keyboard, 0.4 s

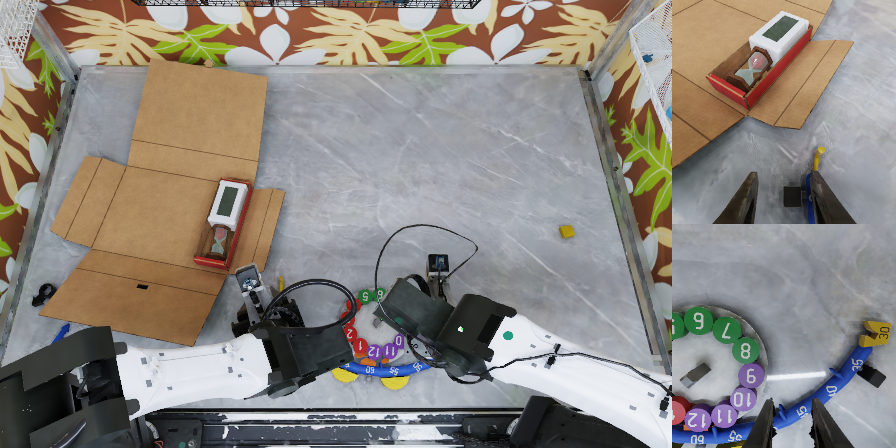R 158 782 173, 8 94 32, 100 -7 -3, 28. L -120 792 223, -28 59 76, 93 -3 36, 33. Camera 854, 0 91 41, 100 0 0

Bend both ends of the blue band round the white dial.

R> d33 f4 s5 i6 e15 L> d20 f3 s16 e1
